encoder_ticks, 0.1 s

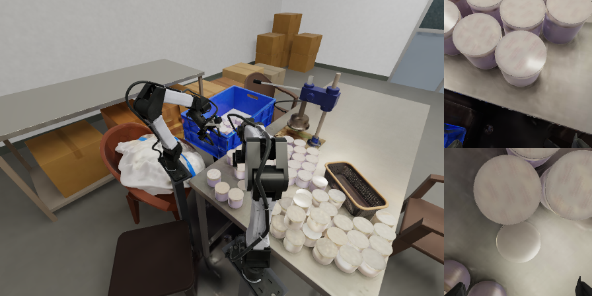R joints 53 99 78 -54 2 -1, 226 -2 119, 17 19 -97, 81 -58 2, 78. L joints 18 72 44 -53 43 78, 240 257 116, 32 -61 -73, -89 -45 -2, 77. Camera -232 -451 732, 46 63 -62, 81 -59 0
2656,3177,2936,1432,2066,2035,78,2252,2869,2545,1450,2538,2937,77

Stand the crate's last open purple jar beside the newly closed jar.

2649,3188,2884,1466,2051,2020,77,2289,2937,2657,1508,2437,2704,78
